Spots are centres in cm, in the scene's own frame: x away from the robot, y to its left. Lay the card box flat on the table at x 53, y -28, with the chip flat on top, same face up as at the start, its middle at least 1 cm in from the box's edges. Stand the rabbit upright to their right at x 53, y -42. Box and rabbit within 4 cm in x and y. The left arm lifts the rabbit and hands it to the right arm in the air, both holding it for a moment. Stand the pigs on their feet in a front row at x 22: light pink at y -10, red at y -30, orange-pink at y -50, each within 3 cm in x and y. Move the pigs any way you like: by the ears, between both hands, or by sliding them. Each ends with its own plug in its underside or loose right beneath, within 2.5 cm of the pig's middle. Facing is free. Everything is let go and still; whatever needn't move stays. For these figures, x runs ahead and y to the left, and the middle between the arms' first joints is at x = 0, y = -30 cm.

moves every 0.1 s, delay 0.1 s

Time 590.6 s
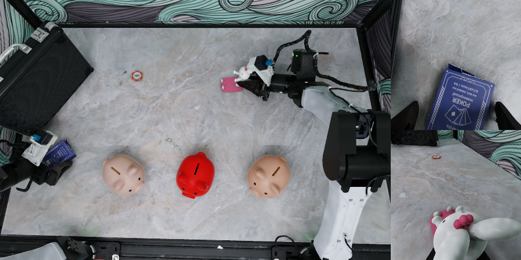C573 R530685346411534531534502594026 L389688284522584550585508449094

L500505496497497500500
L500505495497498500500
L500505495497498500500
L500505495497498500500
L500505495497498500500
L500505495497498500500
L501505495497498500500
L501505495497498500500
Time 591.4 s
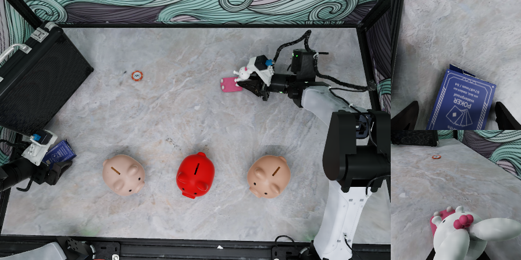C573 R530685346411534531534502594026 L389689284522584550586508449094

L500504496497498499500
L500503497498498500500
L500503497498498500500
L500503497498498500500
L500503497
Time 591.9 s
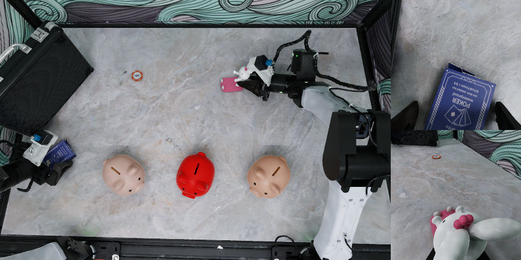C573 R530685346411534531534502594026 L389689284522584550586508450094

L500503497
L500503497
R500500500500500500538 L500503497498500500494
R500500500500500500538 L500502497498500500494
R499498500501499501522 L500502498498500501488
